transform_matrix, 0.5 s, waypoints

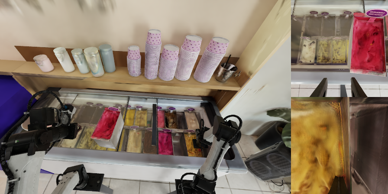R 307 -463 -129, 19 -21 -96, -4 -98 20, 0. L 189 334 295, 61 0 -79, 0 -100 0, 36. Camera -75 -18 836, 68 2 -73, 6 -100 3
right matrix: 0.980 -0.044 0.193 0.307 -0.002 -0.978 -0.208 -0.463 0.198 0.204 -0.959 -0.129; gripper: 0.000
left matrix: 0.789 -0.005 0.614 0.189 -0.003 -1.000 -0.003 0.334 0.614 0.001 -0.789 0.295; gripper: 0.036

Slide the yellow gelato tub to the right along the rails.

right matrix: 0.972 -0.071 0.224 0.312 -0.001 -0.955 -0.297 -0.483 0.235 0.289 -0.928 -0.101
left matrix: 0.773 -0.015 0.634 0.193 -0.013 -1.000 -0.009 0.333 0.634 -0.001 -0.773 0.299
